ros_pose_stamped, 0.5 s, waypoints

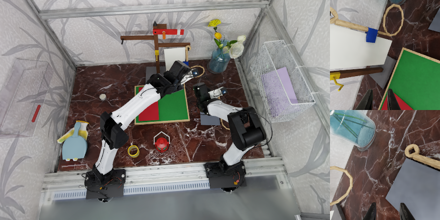R 413 -271 90, 70 -37 -61, -71 -37 -60, 32. L 412 -83 258, 71 -24 -66, -71 -33 -63, 21. Camera -135 4 987, 45 -2 -89, -7 -100 -1
right_pose: {position: {x: 0.4130, y: -0.2706, z: 0.0898}, orientation: {x: -0.704, y: 0.555, z: -0.436, w: 0.079}}
right_gripper: {position: 0.0322}
left_pose: {position: {x: 0.4125, y: -0.0829, z: 0.2577}, orientation: {x: -0.717, y: 0.564, z: -0.387, w: 0.134}}
left_gripper: {position: 0.0207}

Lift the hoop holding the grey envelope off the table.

right_pose: {position: {x: 0.3346, y: -0.3239, z: 0.0665}, orientation: {x: -0.721, y: 0.599, z: -0.326, w: -0.126}}
right_gripper: {position: 0.0325}
left_pose: {position: {x: 0.4125, y: -0.0829, z: 0.2575}, orientation: {x: -0.717, y: 0.564, z: -0.387, w: 0.134}}
left_gripper: {position: 0.0196}
